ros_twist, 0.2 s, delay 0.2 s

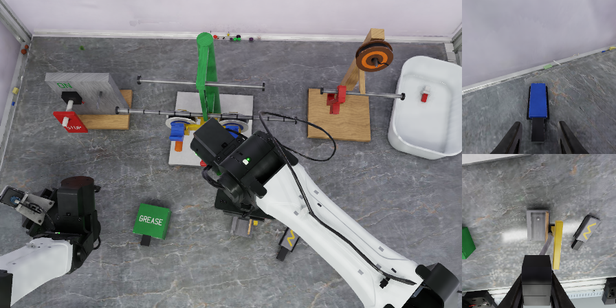R 274 -21 148, -2 0 -100, -16 -99 0, 22. L 284 438 46, 34 85 -41, 93 -37 0, 37. Camera 142 2 817, 33 1 -94, 3 -100 0

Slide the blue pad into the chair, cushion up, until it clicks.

right_twist: {linear: {x: 0.000, y: 0.000, z: 0.000}, angular: {x: 0.00, y: 0.00, z: 0.00}}
right_gripper: {position: 0.011}
left_twist: {linear: {x: 0.016, y: 0.003, z: 0.043}, angular: {x: 0.01, y: -0.14, z: 0.08}}
left_gripper: {position: 0.038}
